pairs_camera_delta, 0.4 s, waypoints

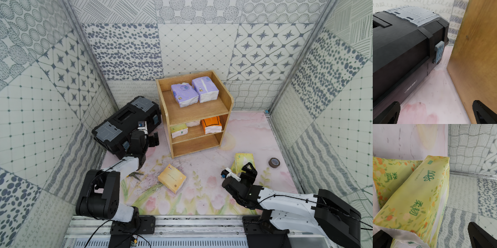R 312 247 838, 40 -41 82, 14 -86 -50, 90. L -216 58 923, 2 -42 91, 100 -6 -5, 91. Camera 900, 0 -64 -77

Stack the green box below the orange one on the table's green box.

R: position x=-3 y=-3 z=-9 rotation rx=-7.5 ry=-3.5 rz=+2.3 grip=+1 | L: position x=+0 y=+0 z=+0 rotation rx=+0.1 ry=-0.1 rz=+0.1
